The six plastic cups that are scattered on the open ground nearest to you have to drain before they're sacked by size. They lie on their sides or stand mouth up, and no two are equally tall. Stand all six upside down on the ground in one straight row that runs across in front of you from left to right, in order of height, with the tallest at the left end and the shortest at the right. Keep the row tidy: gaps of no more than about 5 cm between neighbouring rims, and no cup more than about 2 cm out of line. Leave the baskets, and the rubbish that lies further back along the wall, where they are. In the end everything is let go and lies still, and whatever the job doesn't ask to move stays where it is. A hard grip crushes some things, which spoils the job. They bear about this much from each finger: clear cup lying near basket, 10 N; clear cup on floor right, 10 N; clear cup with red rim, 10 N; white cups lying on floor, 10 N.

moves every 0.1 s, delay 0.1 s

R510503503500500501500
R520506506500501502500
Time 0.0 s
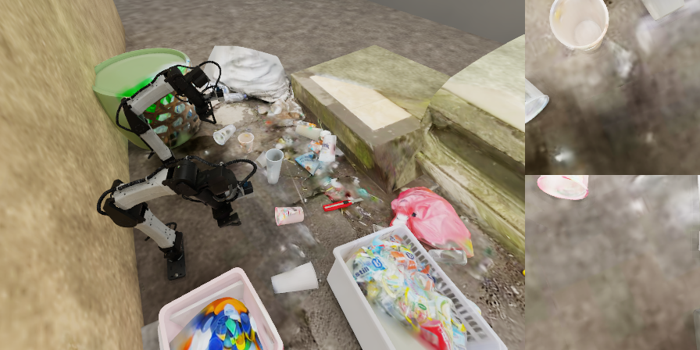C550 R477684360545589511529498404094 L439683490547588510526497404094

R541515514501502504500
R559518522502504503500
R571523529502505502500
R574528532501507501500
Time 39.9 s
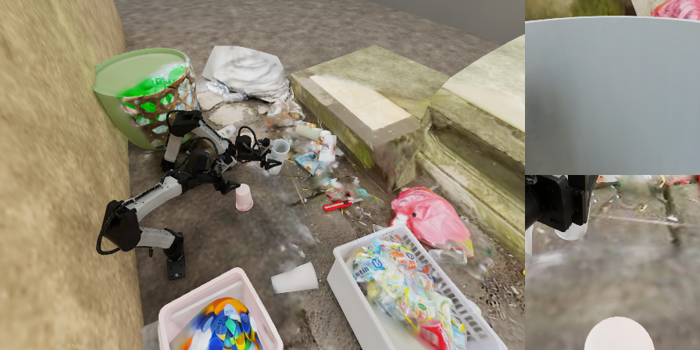C550 R470705416577552538543502410093 L521715457599512500499511401076

L475492512519506530500
L465497512519508532500
L457500511519510532500
L448506511518512534500
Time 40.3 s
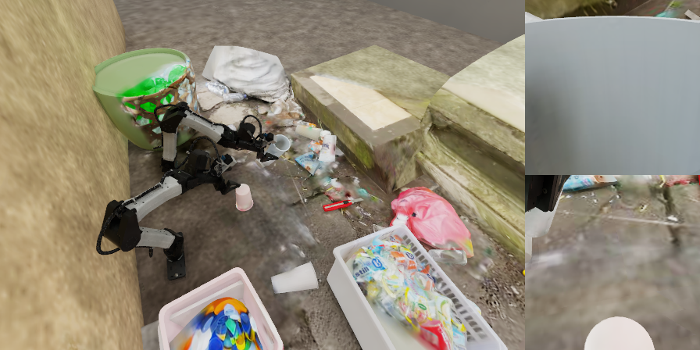C550 R470705416577552538543502410093 L516713462592539502492526404076

L442511510517513535500
L434519509516515536500
L427524508514517536500
L421532506511519536500
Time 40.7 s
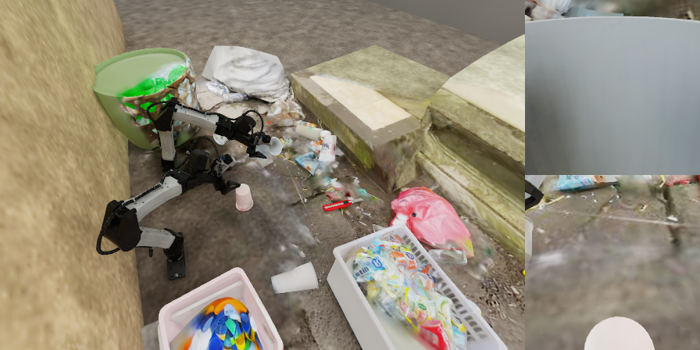C550 R470705416577552538543502410093 L502717467574567503473534410076

L418535504509520535500
L418539501506520533500
L416545498503520533500
L423547496500517531500
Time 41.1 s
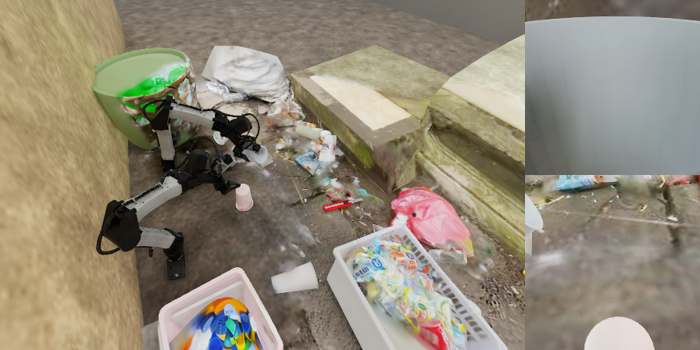C550 R470705416577552538543502410093 L482729470548588502449529419076

L433544495498515527500
L451537493497512522500
L464536493496509519500
L474531493496506516500
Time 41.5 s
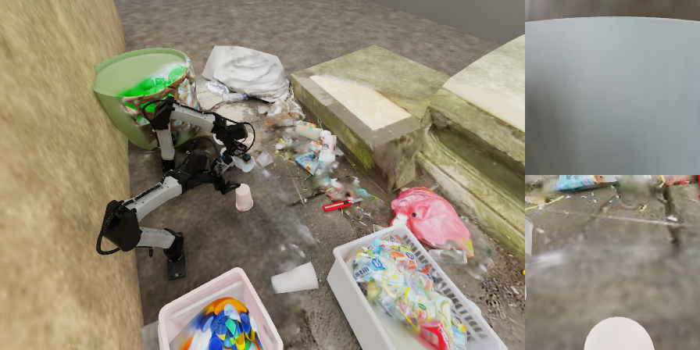C550 R470705416577552538543502410094 L468740471528596499436518425076

L478528494496505514500
L480518494496504511500
L482510494496503508500
L483506494496503507500
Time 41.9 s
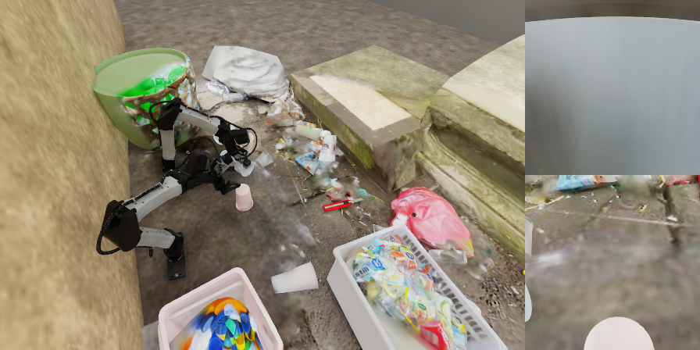C550 R470705416577552538543502410094 L466747470518598498433511427076

L483505494496502506500
L483505494496502506500
L483505494496502506500
L483505494496502506500
L483505494496502506500
L485504495497502506500
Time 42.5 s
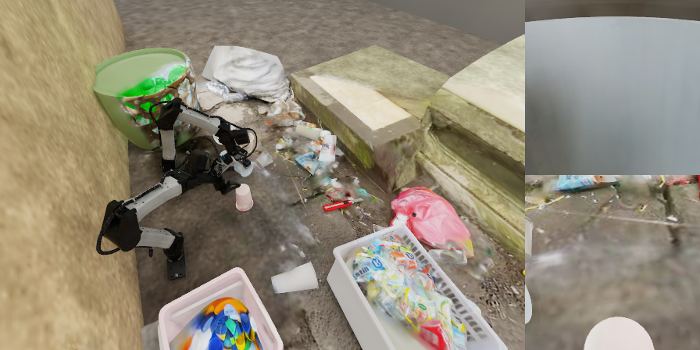C550 R470705416577552538543502410094 L465748470517598497432510427076

L488503497498502504500
L493501498
L495500499
L496499499
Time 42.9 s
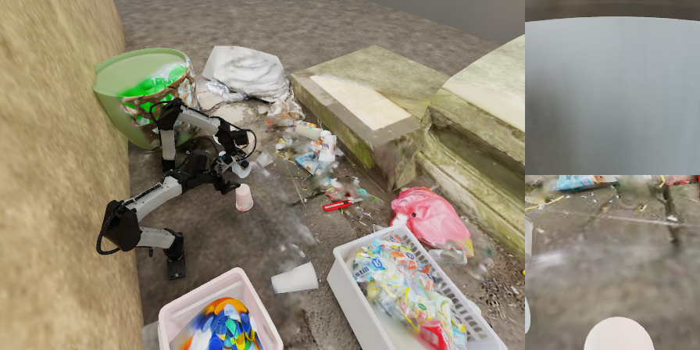C550 R470705416577552538543502410094 L462749469514599495431506428076

L497499500
L497499500
L497499500
L497499499
L497499499
L498498500
L499498500
L499498500
L499498500
L499498500
L499498500
L499498500
L499501500500500501500
L499504500499500502500
L500506500
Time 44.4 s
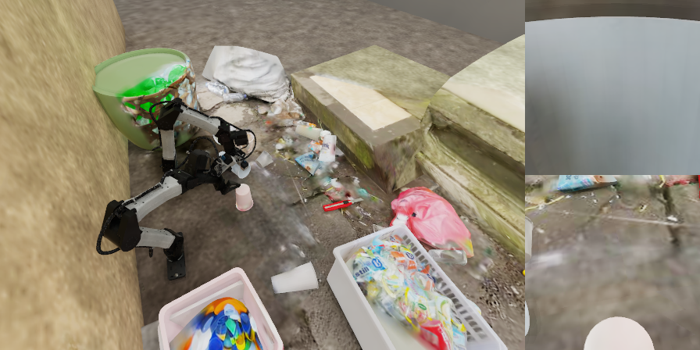C550 R470705416577552538543502410094 L462749469513599494430505428076

L500509500499500503500
L500512499500500504500
L500514499500500505500
L501514499500500505500
